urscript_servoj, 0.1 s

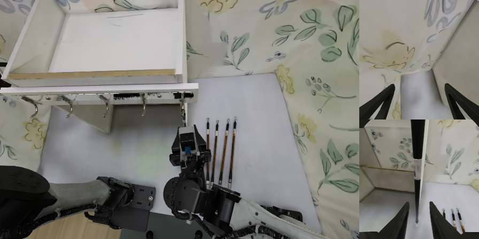R joints 78 79 26 30 62 18, 208 41 168, 95 24 -18, 25 -97 4, 40. L joints 65 92 96 -61 49 49, 272 510 314, 83 0 -55, 0 -100 0, 94. Camera 89 13 614, 31 12 -94, 15 -99 -7
servoj([1.3635, 1.3804, 0.4608, 0.5250, 1.0808, 0.3150]) # right
rq_move(147) # right
servoj([1.1269, 1.6002, 1.6714, -1.0628, 0.8550, 0.8582]) # left
rq_move(0) # left

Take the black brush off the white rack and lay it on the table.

servoj([1.3517, 1.3797, 0.4669, 0.5402, 1.0505, 0.3135]) # right
rq_move(146) # right
